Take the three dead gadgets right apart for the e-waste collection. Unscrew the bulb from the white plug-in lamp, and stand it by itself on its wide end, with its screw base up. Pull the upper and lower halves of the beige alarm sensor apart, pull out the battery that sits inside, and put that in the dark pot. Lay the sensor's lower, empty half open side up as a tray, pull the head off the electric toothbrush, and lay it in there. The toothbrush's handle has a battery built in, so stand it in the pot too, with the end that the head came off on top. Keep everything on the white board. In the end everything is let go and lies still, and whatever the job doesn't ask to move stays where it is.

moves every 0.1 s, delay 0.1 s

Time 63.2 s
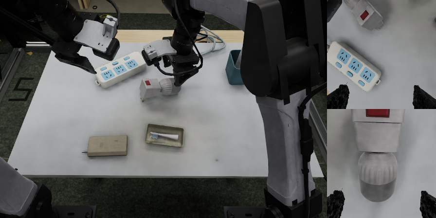C556 R505624364480598493462499593078 L461596349530595514462525411066

R494518494
R495520492
R496517492498502499500
R496516492498502499500
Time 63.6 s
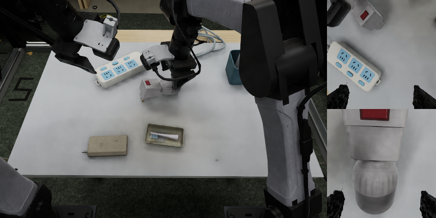C556 R504628364479598494462497592078 L461596349530595514462525411066

R497516492497502499500
R497517492497502499500
R497517492497502499500
R498517490497502499500
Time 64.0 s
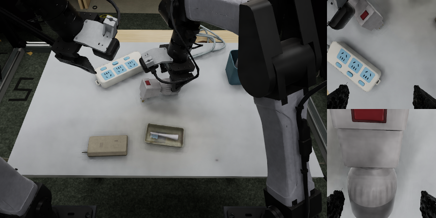C556 R503631364479598495462497593078 L461596349530595514462525411066

R498513491497501499500
R498510491497501499500
R498508492497501499500
R498507491497501499500
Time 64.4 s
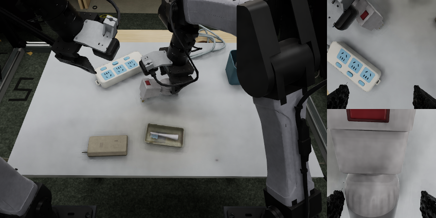C556 R503633364479598495462497593078 L461596349530595514462525411066

R499507491497501499500
R499507491497501499500
R499506492497501499500
R500504495
R500502497
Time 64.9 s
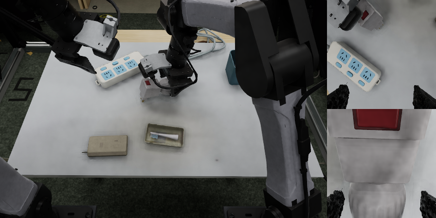C556 R503634362480598493463499593078 L461596349530595514462525411066

R501501498
R501501498499501500460
R500500499500500500460
R500500499500500500460
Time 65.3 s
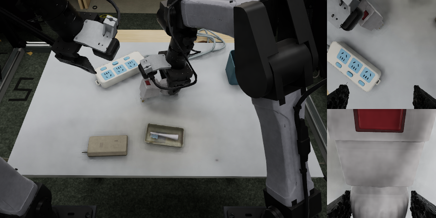C556 R503634362480598493463500593054 L461596349530595514462525411066

R500499500500500500460
R500500500500500500460
R500500500500500500460
hold
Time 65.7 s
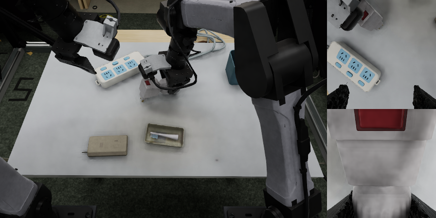C556 R503635362480598493463500593049 L461596349530595513462525411066

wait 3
R497485499501501503490
R495471499501503505490
R488469498505510520490
R481466497509518536490
R475465499512523548490
R467463513517526554490
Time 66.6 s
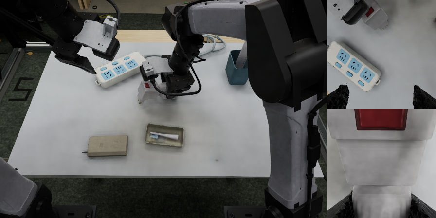C556 R502634355467594495473496596049 L461596349530595513462525411066

R461462525520526555490 L513499504
R459462526521524553490 L527498508
R462462526520521549490 L539496512
R466461524518520546490 L545492517
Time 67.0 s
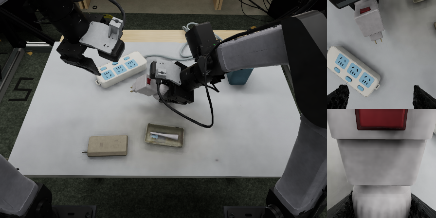C556 R496632354432571519507480598049 L465597349530595511461522411066

R472462520517516539490 L538490518504496500500
R475462518515513534490 L531490517504495501500
R481463518514508525490 L516492513503495501500
R487463517512505517490 L507492511503496501500
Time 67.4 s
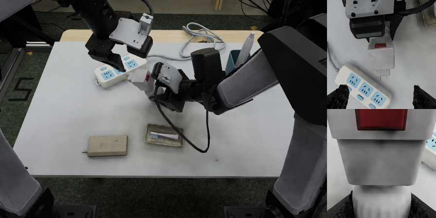C556 R490632356419545537531479593049 L478597352531595510460523411066

R491465516512503511490 L500493509503496501500
R493467514512502509490 L499493508503497501500
R494471512511501507490 L499493508503498501500
R495474511510501506490 L500493508503498501500
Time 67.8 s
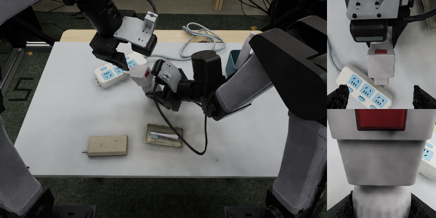C556 R489629357417538540535480591049 L479596352530595511461523411066

R496478509509501504490 L500495506
R497481508508501503490 L499498503
R498485506507500502490
R498487505505500502490
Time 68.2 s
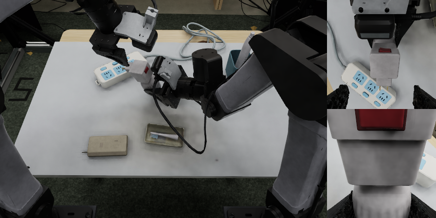C556 R488626359416534543536477590049 L479595354530595514463525411066

R499490504504500501490
R499492503
R499494503
R499494502
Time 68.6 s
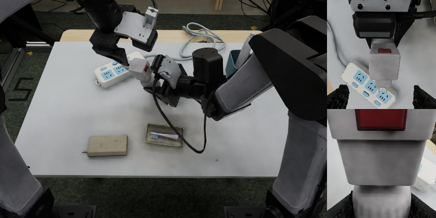C556 R488624359416532544537475590049 L479595354529595514463525411066

R499494502
R499495502
R500496502
R500499501
hold
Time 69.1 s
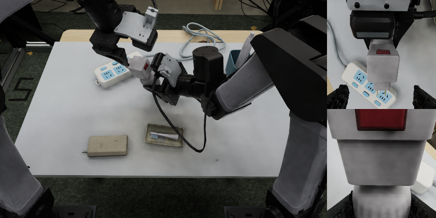C556 R488623360416531544537474589049 L479595354529595514463525411066

hold
hold
L504510500502500501500
L508520501503500501500
L509528502503500502500
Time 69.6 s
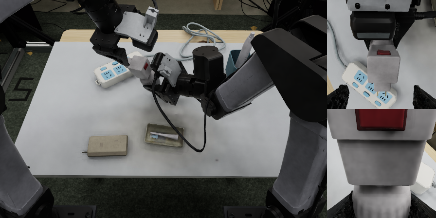C556 R488623360416531544537473589049 L480596354529595514462525411066

L508529503
L507523507503499500500
L506522508503498500500
L504517506
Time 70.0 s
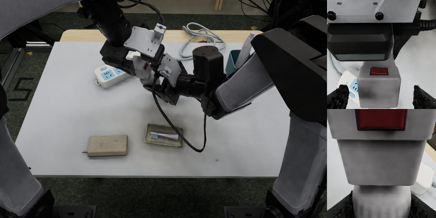C556 R488623360416531544537473589049 L483604355528595516462526411066

L502514503
L500510501
L498509499
L498509498
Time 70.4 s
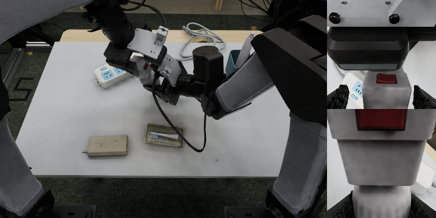C556 R488623360416531544537473589049 L484605356529594517462528412066

L498509498
L498506498
L499503499
hold
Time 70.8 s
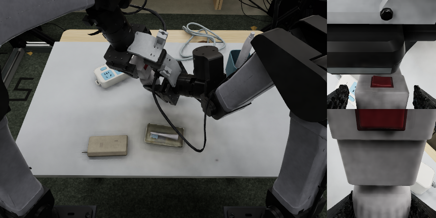C556 R488623360416531544537473589049 L483607356527595516463526411066

hold
L500500500500500499460
L500500500500500499460
L500499499500501500460
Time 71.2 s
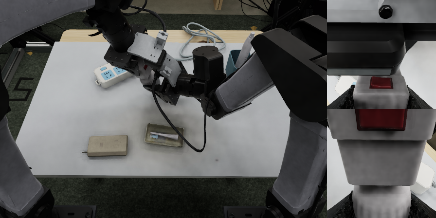C556 R488623360416531544537473589049 L483608356527595517463526411041

L500498499500501500460
L500498500500501500460
L500498500500501500460
L500498499495485497490
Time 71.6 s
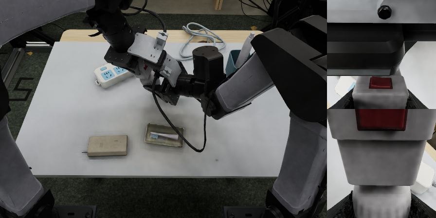C556 R488623360416531544537473589049 L483608356527595517463526411041

L500498500490468494490
L500498499484448490490
L499497499479434487490
L499495499477425486490
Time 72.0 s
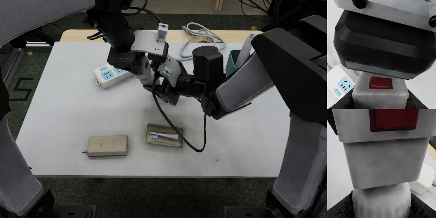C556 R488623360416531544537473589049 L484608356527595516492519402041

L499494499475421485490
L498491499475419484490
L497489499475418484490
L497486499475417484490
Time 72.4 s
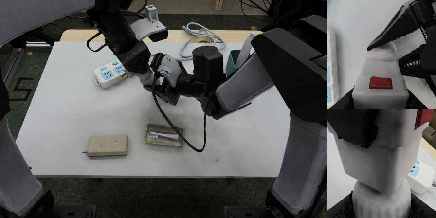C556 R488623360416531544536473589049 L484608355527595516561495421041

L497483498475416484490
L496481498475418484490
L496480498476420485490
R499498501 L497481498483442489490
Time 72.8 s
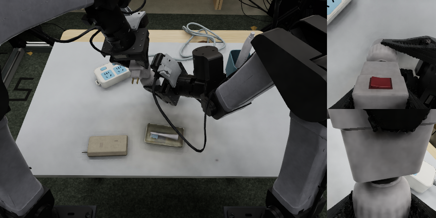C556 R488623360416532544536474589049 L484606355528595514596474490041

L497483498490464492490
L498485498495481495490
L498486498498490497490
L498486498499494497490
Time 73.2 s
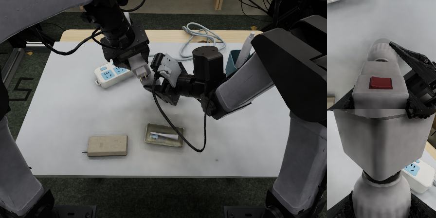C556 R488623360416531544536473589049 L484605356528595514591469528041

L498486498500496498490
L498488498
L499489499
L499491500
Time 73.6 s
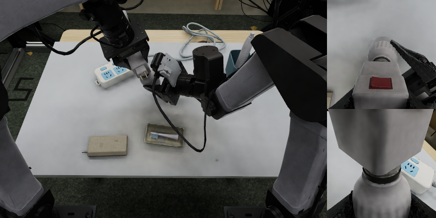C556 R488623360416531544537473589049 L484603355528595514589469533041

L499494501
L499498502
L499500502
L499501502
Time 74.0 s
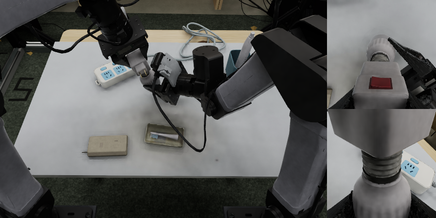C556 R488623360416531544537473589049 L484601355529595515589467533041

L500501502
L500501502
L500501502
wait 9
L496494498
L493487497
L479490491497496503490
L466496485494492507490
R501503500495496506490 L458519478489486513490
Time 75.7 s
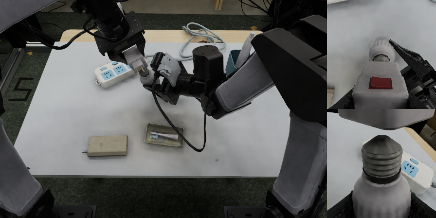C556 R487623360416531544537473589049 L481599355528595515588468535041

R501505501492493513490 L455540475485481517490
R501508501488489519490 L464560476483479518490
R503511501486487522490 L473568481483478518490
R503506498488487521490 L483562489487482515490
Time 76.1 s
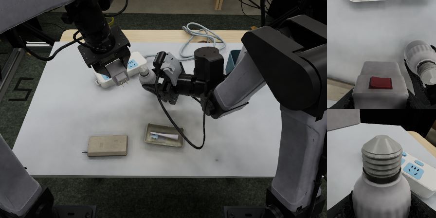C556 R487625361411525538535484592049 L470608350514599507585485550041

R501499496491487520490 L489558495490485512490
R500498494495489514490 L494550497495490508490
R501502494498492509490 L496544498498494505490
R503508494499495505490 L498538498499496504490
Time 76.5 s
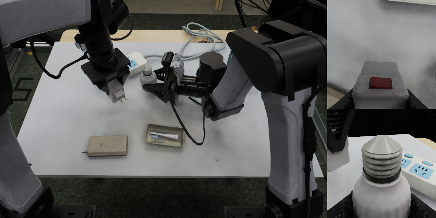C556 R486626362405512528528498596049 L466623349504600499579497561041

R505513495498497502490 L499533498498497503490
R506517497498498501490 L500530498498498503490
R506518498 L499529496498498503490
R506516498 L498525494497498503490
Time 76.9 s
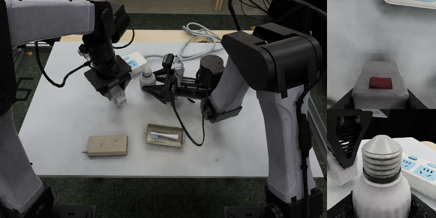C556 R486627361404508525525498597049 L466628350504600501578497562041

R506513497 L498521494497498503490
R507510498 L499517494497498503490
R507509498 L498516493496498503490
R507510498 L498516491496498504490
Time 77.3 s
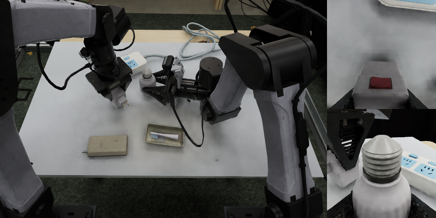C556 R486628361404508525525498597049 L466630350504600502578496562041

R507510498 L497516491495498504490
R506510498497500499528 L498514491496499503532
R503507497498499499528 L499509494497500502532
R501504497499499500524 L501503497499500501528
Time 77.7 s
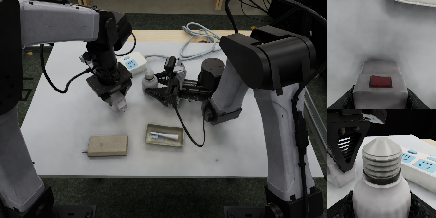C556 R487630361404508525525499597063 L466634348501600499577500564057

R500504497
R501504498
R501502499
hold
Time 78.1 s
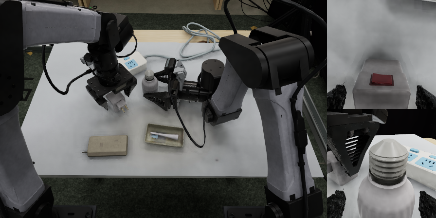C556 R487631361403508524524499597075 L466634348501600498577501564071

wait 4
R513493496 L499480500
R525485493 L499460500
R532471492499500495500 L479447488
R529452494501499491500 L457441475
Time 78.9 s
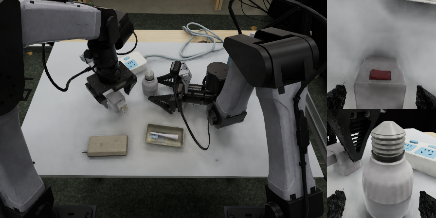C556 R495632359404512526527505596075 L466629349501600499577500564071

R523444494502497488500 L439447460
R521454489498497485500 L430457454
R518478486492497485500 L444473456496504501500
R515490487490497486500 L459483463496506501500
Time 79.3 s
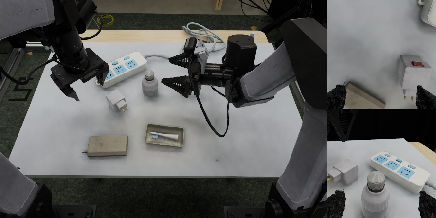C556 R502612359406519528527495596075 L446615341501600501574498568071

R509497489492497490500 L479489475497506500500
R504498490494497494500 L490491482498505500500
R501496492497498496500 L495492487499504500500
R500491496 L496492489499503500500
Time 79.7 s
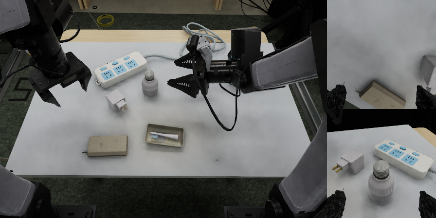C556 R504614357407529524526502597075 L442615337501600499576500565071

R499487499 L496492489
R499485501504499500500 L496492490
R499485502504499500500 L497493491
R499490501 L498495494
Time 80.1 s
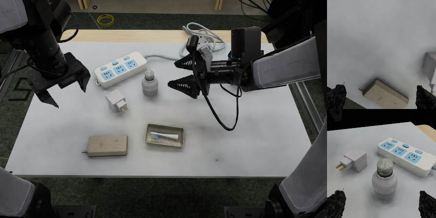C556 R505613356407530523525501597075 L442613336501600499577500564071

R499497500 L499499496
hold
hold
hold
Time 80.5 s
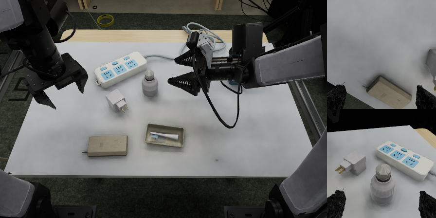C556 R504611357407529524525499597075 L441613334500600498577501563071

hold
hold
hold
hold
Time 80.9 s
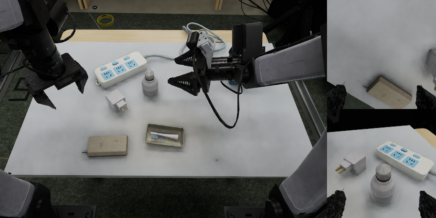C556 R504611357407529524525499597075 L441613334500600498577501563071

hold
hold
hold
hold
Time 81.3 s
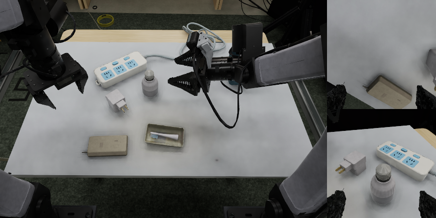C556 R504611357407529524525499597075 L441613334500600498577501563071

hold
hold
hold
hold
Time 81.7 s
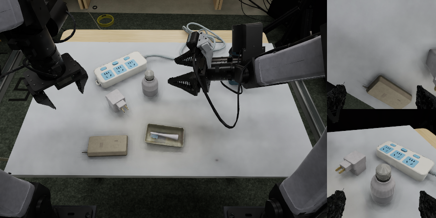C556 R504611357407529524525499597075 L441613334500600498577501563071

done
